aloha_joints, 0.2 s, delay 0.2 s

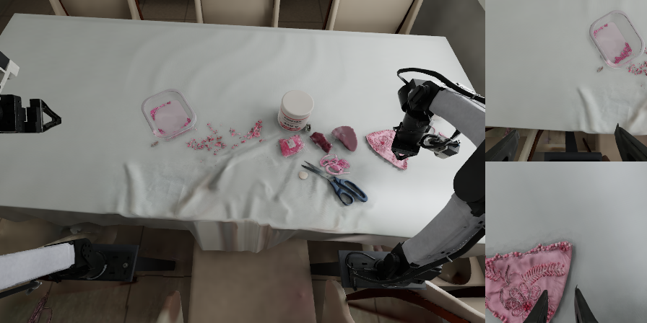R joints -7 115 87 -69 19 112, 341 -499 61, -14 -30 -94, -88 47 -2, 24. L joints 14 77 98 -85 8 10, 274 445 299, 46 -1 -89, 2 -100 3, 92. Camera -3 -6 712, 42 1 -91, 3 -100 0
[0.236, 1.352, 1.715, -1.478, 0.132, 0.179, 1.00, -0.128, 2.005, 1.519, -1.203, 0.333, 1.952, 0.27]

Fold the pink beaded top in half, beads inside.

[0.236, 1.352, 1.715, -1.478, 0.132, 0.179, 1.00, -0.165, 2.003, 1.424, -1.122, 0.341, 1.908, 0.26]
